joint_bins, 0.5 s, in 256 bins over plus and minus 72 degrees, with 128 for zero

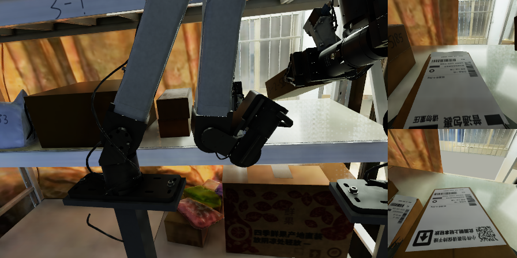R joints 24 33 15 -4 4 2, 255 -128 148, 87 32 -38, 34 -94 -1, 82. L joints -74 118 18 64 -80 -35, 228 42 36, 98 14 -10, 14 -99 0, 78. Camera -312 21 236, 91 20 -35, 18 -98 -9

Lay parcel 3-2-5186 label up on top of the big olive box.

128 128 128 128 128 128 211 130 106 127 115 127 141 202
